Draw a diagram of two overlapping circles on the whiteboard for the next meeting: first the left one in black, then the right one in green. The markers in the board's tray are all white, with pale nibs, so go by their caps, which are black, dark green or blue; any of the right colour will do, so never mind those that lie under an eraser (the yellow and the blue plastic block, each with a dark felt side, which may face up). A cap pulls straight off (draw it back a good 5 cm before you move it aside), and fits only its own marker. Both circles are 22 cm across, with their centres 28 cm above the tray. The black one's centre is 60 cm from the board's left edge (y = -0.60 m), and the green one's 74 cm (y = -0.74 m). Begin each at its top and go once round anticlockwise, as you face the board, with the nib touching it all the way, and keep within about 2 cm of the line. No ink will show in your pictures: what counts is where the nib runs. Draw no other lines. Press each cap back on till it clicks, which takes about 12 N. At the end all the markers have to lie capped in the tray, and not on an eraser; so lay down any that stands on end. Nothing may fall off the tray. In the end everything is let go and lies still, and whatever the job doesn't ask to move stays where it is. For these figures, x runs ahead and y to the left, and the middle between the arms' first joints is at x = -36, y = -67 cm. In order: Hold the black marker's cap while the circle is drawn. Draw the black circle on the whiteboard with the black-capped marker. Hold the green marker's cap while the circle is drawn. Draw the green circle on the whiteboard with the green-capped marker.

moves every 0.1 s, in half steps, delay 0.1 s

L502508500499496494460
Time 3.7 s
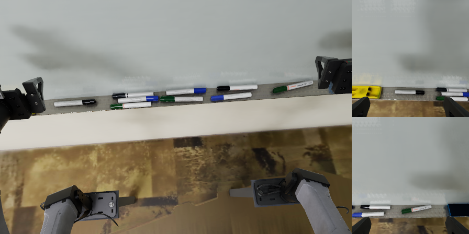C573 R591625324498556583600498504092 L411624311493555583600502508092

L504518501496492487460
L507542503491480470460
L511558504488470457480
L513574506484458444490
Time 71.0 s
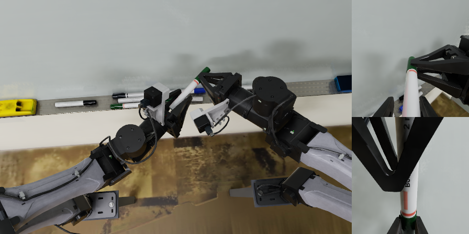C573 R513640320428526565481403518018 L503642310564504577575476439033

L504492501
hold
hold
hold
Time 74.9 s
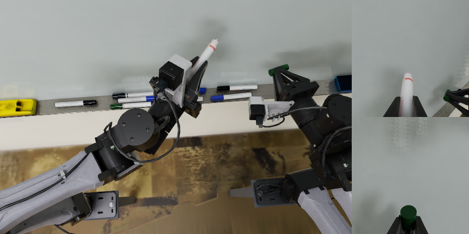C573 R560637322469522593492402520018 L510607313556490582583496444016

R500516480492486501490 L500494520500496510490
R493514482494484501490 L501502518500498510490
R489512484494484501490 L504504513500500510490
R488512486494484501490 L506504511500500510490
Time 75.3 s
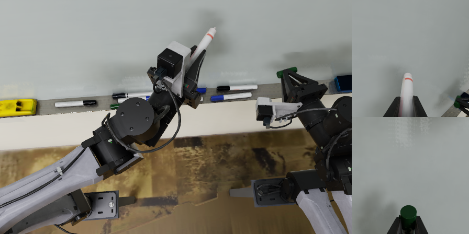C573 R564638321472523593492403522018 L509603316553490584584496446016

R487512483496484501490 L508502510501500508490
R491510484496486501490 L508500510501502508490
R484508485496484499490 L506504509501500508490
R480508488496484499490 L505508505501500508490
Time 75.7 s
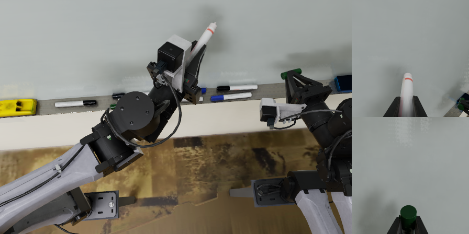C573 R567638321474524594493403523018 L509602318553490584584497446016

R476508489496482501490 L506512501501502508490
R474506489498484502490 L506514501501502508490
R476506489498484502490 L506512501501500508490
R476506489496484501490 L506510501501500506490
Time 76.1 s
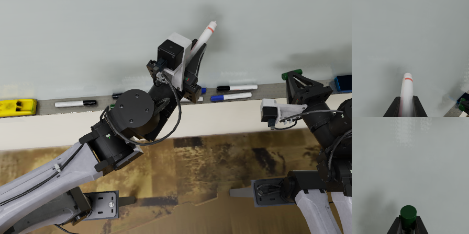C573 R567639320473524593493403523018 L509601318554491584584497446016

R477506492496486501490 L506510501
R483504495498488500490 L504506501
R488500498500492500490 L502504500
R494498499
